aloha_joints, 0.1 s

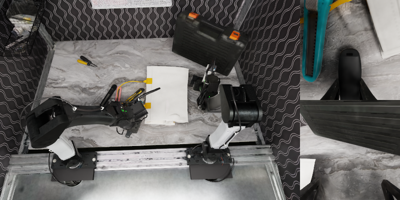R joints -2 96 23 48 5 12, 393 -329 66, 90 -10 -43, -18 -97 -16, 95. L joints -63 95 49 -32 -9 -37, 159 44 18, 22 -11 -97, -42 -91 1, 31. Camera -163 -41 885, 47 -1 -88, -3 -100 -1
[-1.106, 1.651, 0.852, -0.561, -0.154, -0.651, 0.32, -0.040, 1.677, 0.403, 0.834, 0.079, 0.205, 1.00]

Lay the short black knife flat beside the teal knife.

[-1.104, 1.645, 0.841, -0.565, -0.164, -0.650, 0.20, -0.040, 1.677, 0.403, 0.834, 0.079, 0.205, 1.00]
